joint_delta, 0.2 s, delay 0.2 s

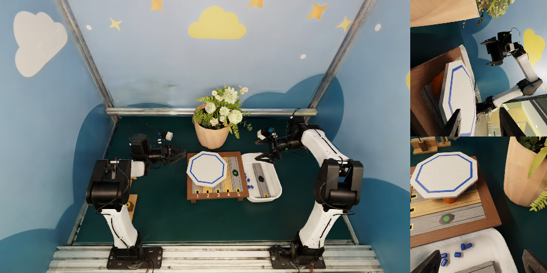R joints -3 109 89 -61 -54 -77, 391 -193 176, 14 80 -59, 98 -19 -3, 91. L joints 1 109 50 43 82 -61, 378 144 166, 15 -99 -4, -23 -8 97, 41. Camera -125 58 890, 64 -1 -77, 0 -100 2

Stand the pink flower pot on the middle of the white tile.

R500616594571403532501 L487523597393483635511
